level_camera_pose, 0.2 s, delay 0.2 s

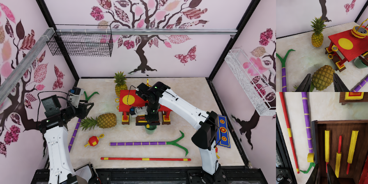R 65 702 373, -10 99 -6, -1 6 100, 16. L -254 603 417, 46 44 77, 88 -12 -46, 39. Camera 880, 0 77 63, 100 0 0
R516675343490599494499506600016 L437651354546544577588488454039

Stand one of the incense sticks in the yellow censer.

R512673346482598499498500600015 L435646355550535579585498447040
